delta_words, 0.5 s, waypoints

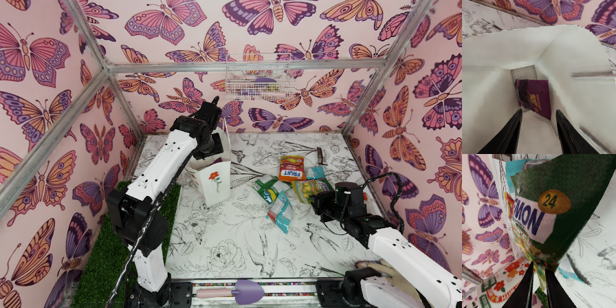R 305 690 341, -22 70 68, 12 71 -69, 17. L -84 560 476, 4 89 46, 97 -15 21, 50. Camera 798, -1 77 64, 100 1 0

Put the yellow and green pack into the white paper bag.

R left 6 up 78 away 37 tipaway 10 ccw 7 tipleft 18 close 4 L right 28 up 81 near 54 tipaway 4 ccw 1 tipright 12 open 1
